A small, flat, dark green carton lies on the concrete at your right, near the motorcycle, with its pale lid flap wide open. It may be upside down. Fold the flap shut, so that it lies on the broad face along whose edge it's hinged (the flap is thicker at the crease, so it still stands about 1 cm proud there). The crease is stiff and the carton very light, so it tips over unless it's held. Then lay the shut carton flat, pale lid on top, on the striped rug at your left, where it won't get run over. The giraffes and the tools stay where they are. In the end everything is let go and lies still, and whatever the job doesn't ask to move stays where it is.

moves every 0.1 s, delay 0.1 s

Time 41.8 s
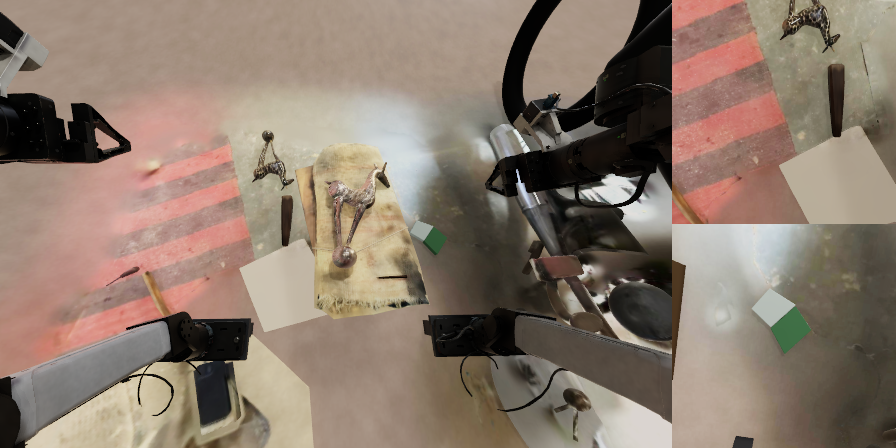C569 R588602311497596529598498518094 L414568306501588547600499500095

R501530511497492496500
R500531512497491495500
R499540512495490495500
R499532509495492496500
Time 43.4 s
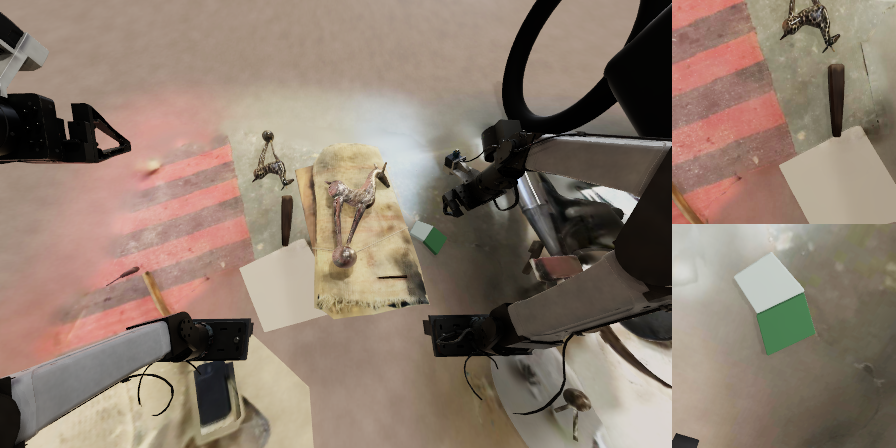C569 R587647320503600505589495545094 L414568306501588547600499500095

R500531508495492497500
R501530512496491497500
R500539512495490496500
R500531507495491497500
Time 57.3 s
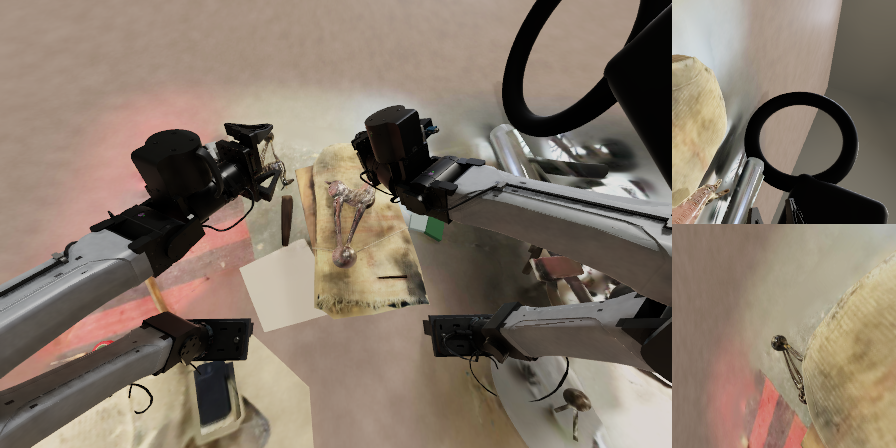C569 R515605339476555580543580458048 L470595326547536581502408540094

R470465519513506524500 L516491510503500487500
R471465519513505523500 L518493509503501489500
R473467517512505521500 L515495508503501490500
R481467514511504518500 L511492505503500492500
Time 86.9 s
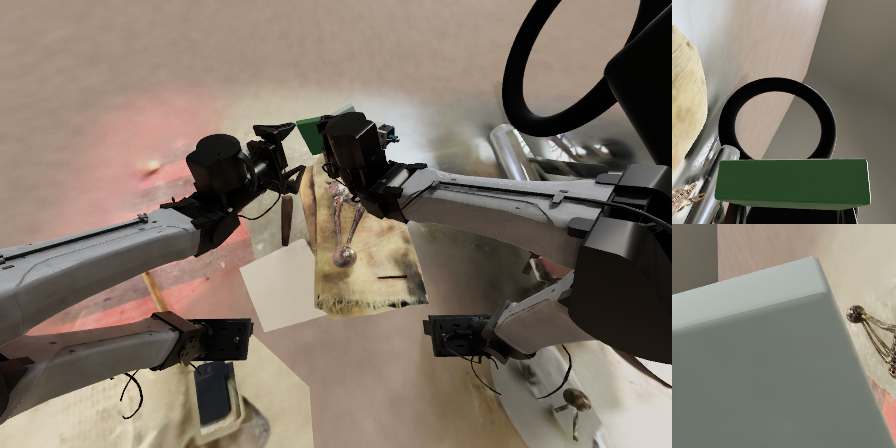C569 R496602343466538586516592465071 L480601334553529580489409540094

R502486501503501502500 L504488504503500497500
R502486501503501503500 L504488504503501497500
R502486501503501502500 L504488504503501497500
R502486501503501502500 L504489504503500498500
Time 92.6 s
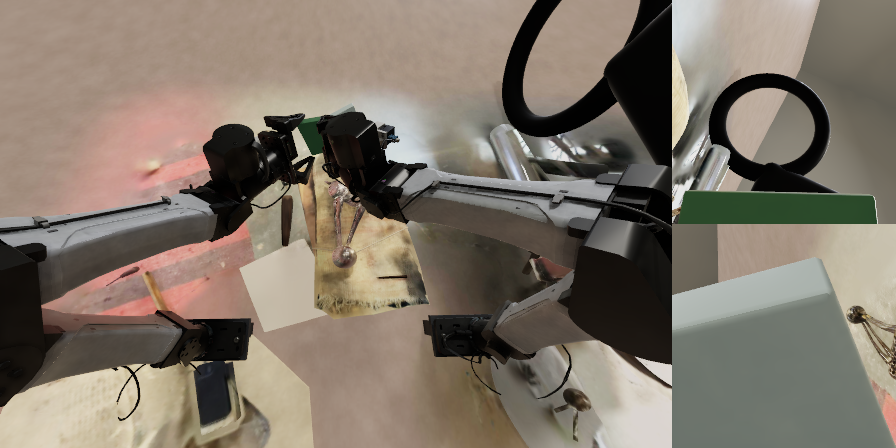C569 R496602343466538586516592465070 L485601340554526580487409539094

R501487501503501502500 L504501507
R501486501503501503500 L504501508
R501486501503501503500 L502500505
R501487501503501503500 L501500503
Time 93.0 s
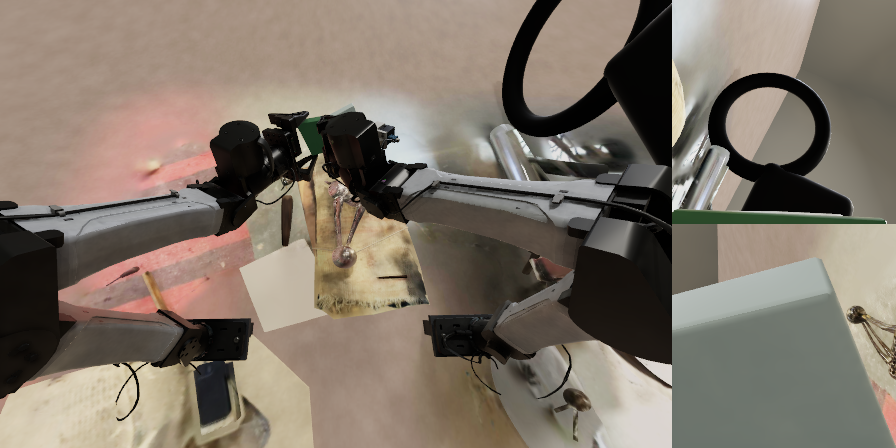C569 R496602343466538586516592465070 L487602343554526580487409539094

R501487501503501502500
R501486501503501503500
R501487501503501503500 L498500502500499500495
R501487501503501503500 L498500502500499500495
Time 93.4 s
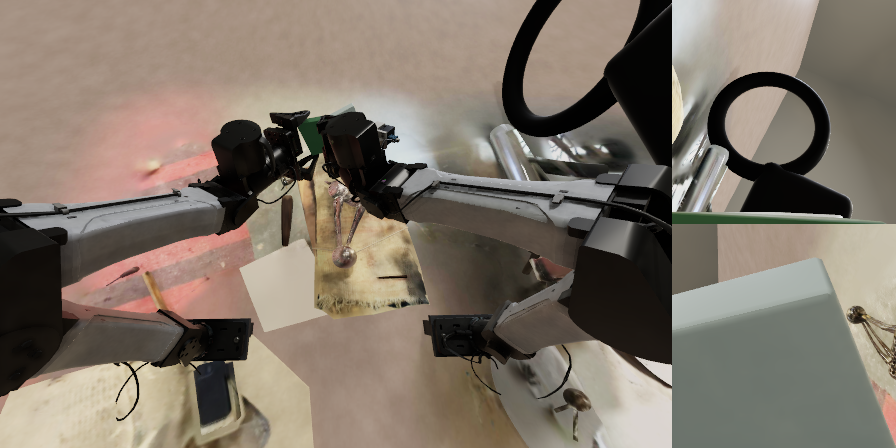C569 R496602343466538586516592465070 L487602343555526580486409539093

R501487501503501502500 L498500502500499500490
R501487501503501502500 L498500502500499500490
R501487500503501502500 L498500502501499500490
R501488500502501502500 L498499502501499500490
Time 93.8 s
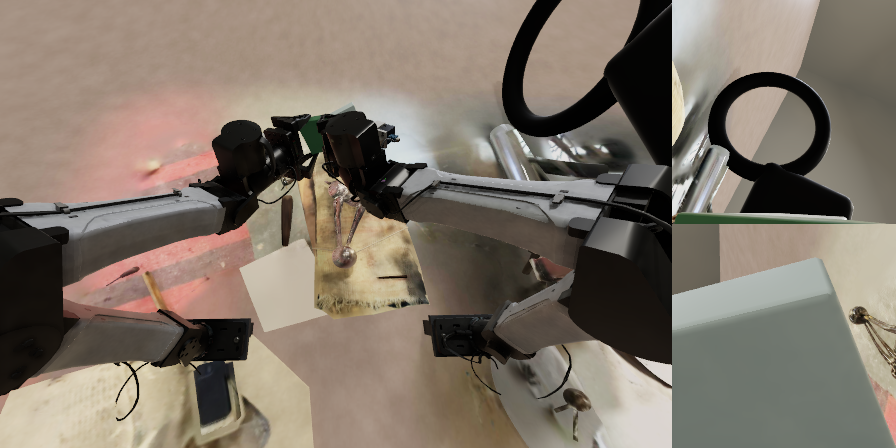C569 R496601344467538586516593466070 L487602343555526580486409539080

R501489500 L498499501501499500490
R501489500 L498498501501499500490
R501489500 L498498501501499500495
R501489500 L498498501501499500495
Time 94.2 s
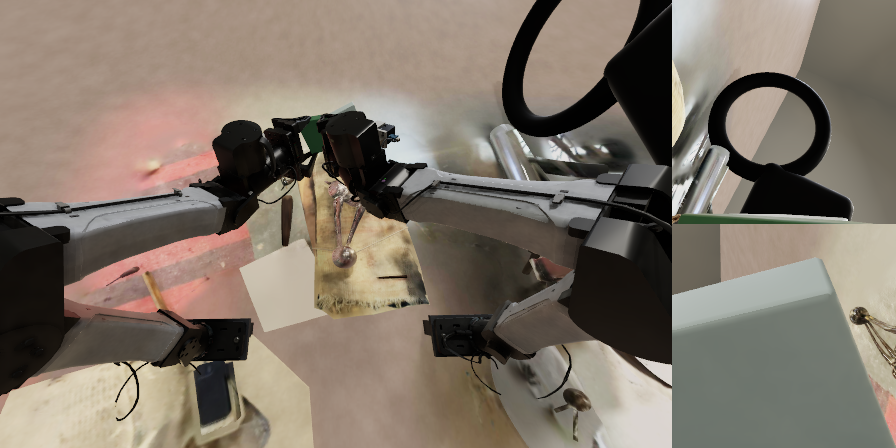C569 R496601344467538586516593466070 L487602343555526580486409539075

R501489500 L498498501501499500495
R501489500 L498498501501499500505
R501490500 L498499501
R501490500 L498499501
R500491500 L498500501
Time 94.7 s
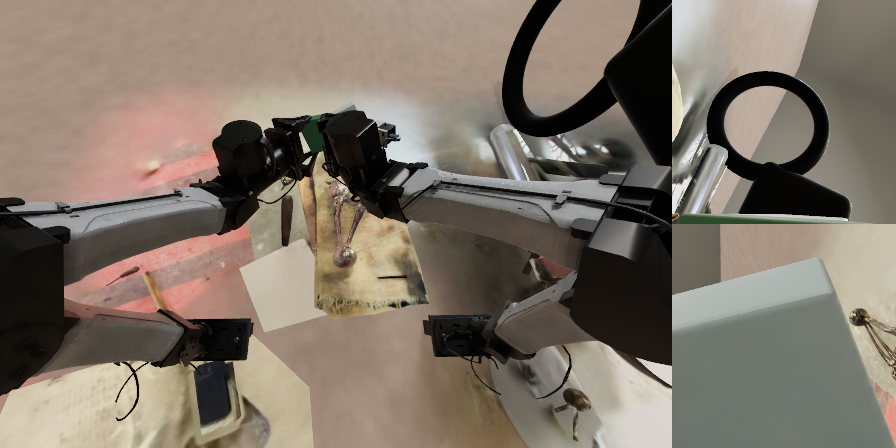C569 R496600344467538587516593466070 L488602343555525580486409539075

R500492500 L498501501
R499493500501500503500 L498501501
R499493500501500503500 L498501500
R499493500501500503500 L498501500
R499493500501500503500 L498501500
R499493500501500503500 L498501500
R499493500501500503500 L498501501
R499493500 L498501501
R499494500501500503500 L498502501
R499494500 L498502500
R498494500501500503500 L497502500
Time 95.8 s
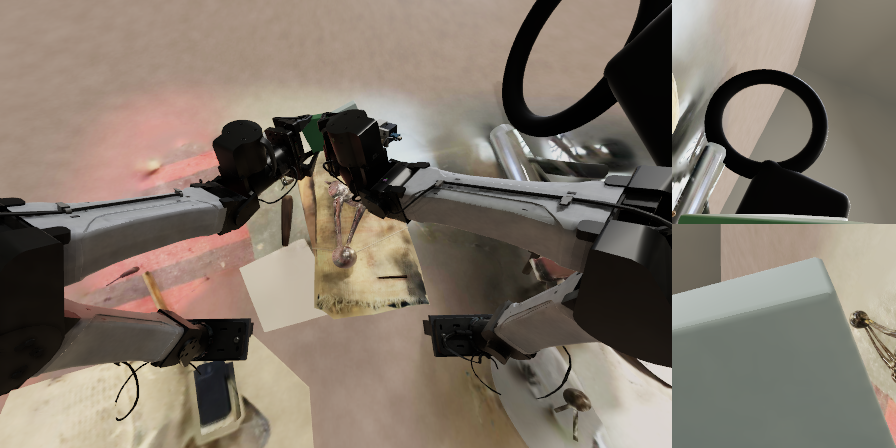C569 R497600343468538587516593466070 L488601343555524580486409538075

R498495501501500503500 L497503500
R498495501501500503500 L497503500
R498495501501500503500 L497503500
R498495501501500503500 L497503500
R498495501501500503500 L497503500
R498495501501499503500 L497503500
R498495501 L497503500
R498495500 L497503500
R498495500 L497503500
R498495501501500502525 L497503500
R498495501501500502525 L497503500
R498497500501499501515 L499503499
R499507500500498497500 L501503497
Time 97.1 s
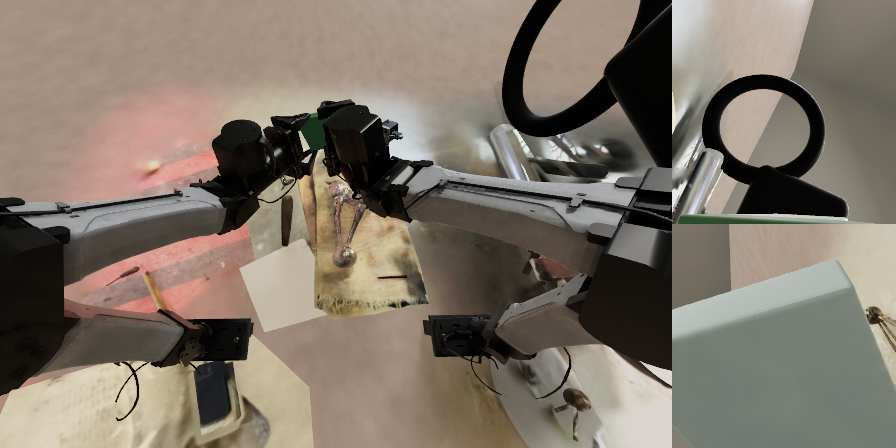C569 R497597344467535588511594467094 L487601344554524581486408537075

R499509500500498496500 L502504497
R499509500500498496500 L502504497
R502507493499495496500 L502504497
R505505487498491497500 L502504497
R512502481497484499500 L502504497
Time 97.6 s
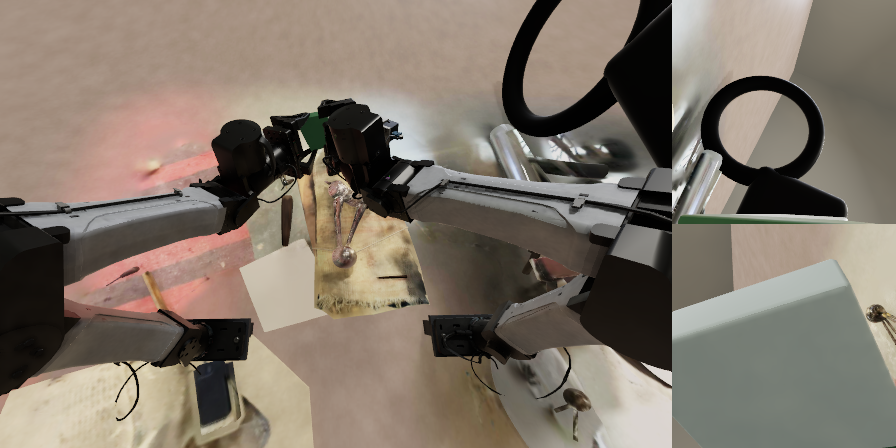C569 R497596343466535587509594467094 L487601344553524581485408536075

R518500479496479500500 L502505496498502501500
R526506487496475500500 L503503496
R527517494495472498500 L503501497
R525526498494469498495 L504499498
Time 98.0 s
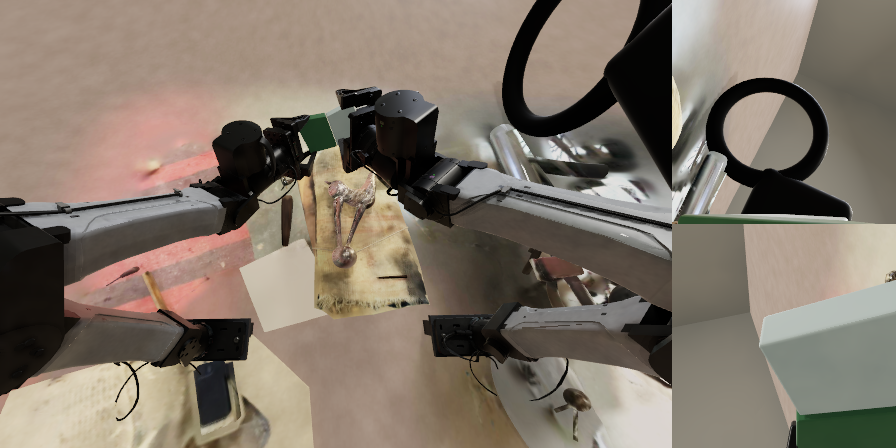C569 R505586340451529582504595468094 L487602343553526581486408538075

R522527497493466498495 L504498498
R519525494494464499490 L504498498
R517522492495463501490 L503498498
R511523496495463502490 L504498498
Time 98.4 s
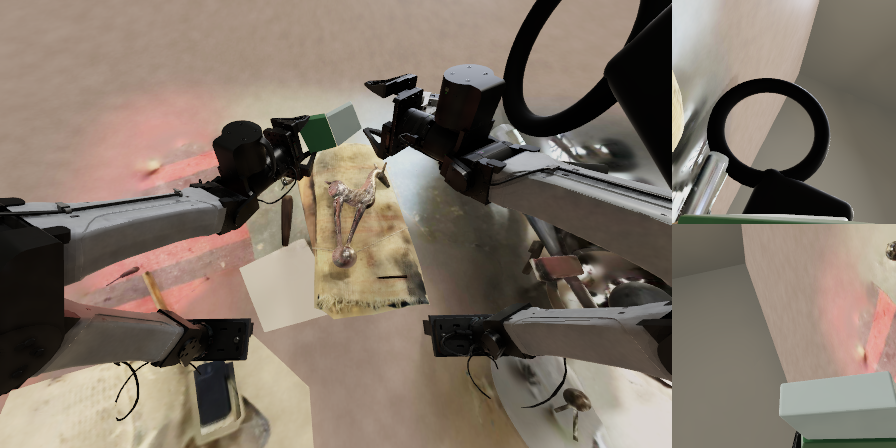C569 R517586345433528568506594467084 L486602343553526581487408538075

R506525504494463503490 L504498498
R500534513493463503490 L504498498
R497541517492464503490 L504498498
R489544515492466504490 L504498498
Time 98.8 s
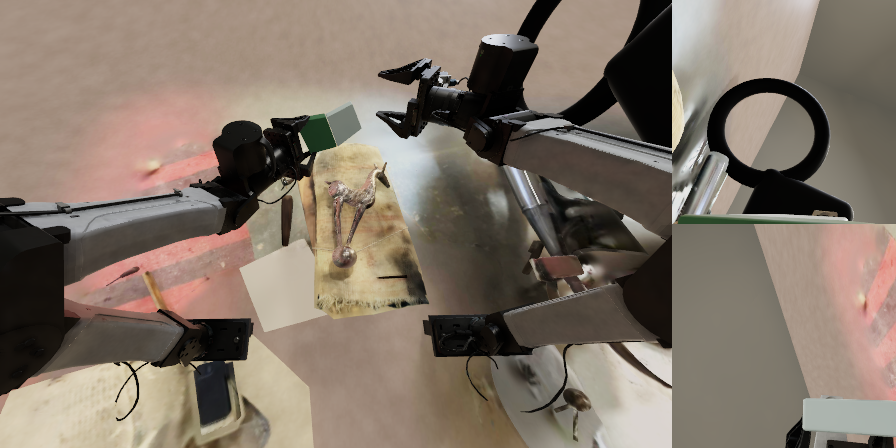C569 R522584352415523547509595469070 L486602343553526581487408538075

R482545511492468504490 L504498498
R471544501493474504490 L503498498
R462544493493479503490 L503498498
R469540487494485501490 L502498499
